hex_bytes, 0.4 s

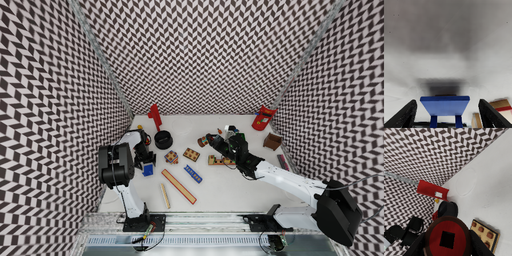R 96 581 399, -56 30 77, 57 81 9, 51. L -274 770 322, 10 95 -30, 97 -2 26, 77. Camera 797, -1 78 63, 100 1 0

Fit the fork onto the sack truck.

800800800800800800E2A8028008537FA8107FC25F
